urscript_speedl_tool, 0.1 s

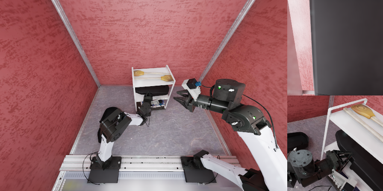R 173 358 298, -72 36 59, 56 -20 80, 33. L 41 574 505, 7 -13 99, -7 99 13, 24. Camera 797, 1 77 64, 100 -1 0

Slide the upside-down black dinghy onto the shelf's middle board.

speedl(in_tool([0.000, 0.000, 0.000, 0.00, 0.00, 0.00]), a=5) # right
rq_move(160) # right
speedl(in_tool([0.001, 0.014, -0.002, -0.42, 0.01, -0.06]), a=5) # left
rq_move(151) # left
